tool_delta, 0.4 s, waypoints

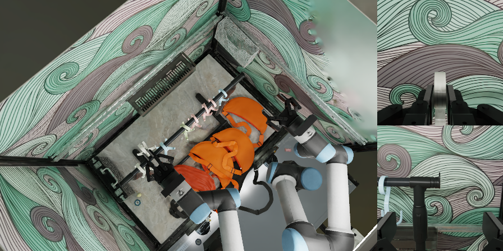R 333 968 255, -70 0 72, 72 0 70, 85. L -151 919 44, -68 0 74, 74 0 68, 12. Camera 1645, 0 99 17, 100 0 0

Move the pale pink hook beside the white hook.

R500500500499500500501 L496500480500500500488
